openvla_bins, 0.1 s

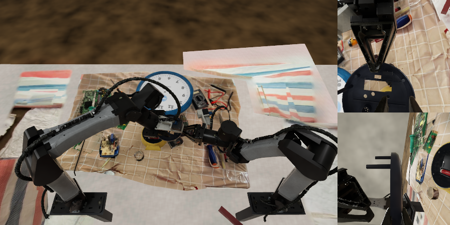R 55 71 804, -95 -22 21, 10 43 90, 11. L -3 74 752, 58 43 69, -27 90 -34, 25. Camera 876, 1 -56 -83

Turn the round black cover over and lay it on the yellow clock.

128 128 128 129 128 128 0 118 125 125 124 116 112 71
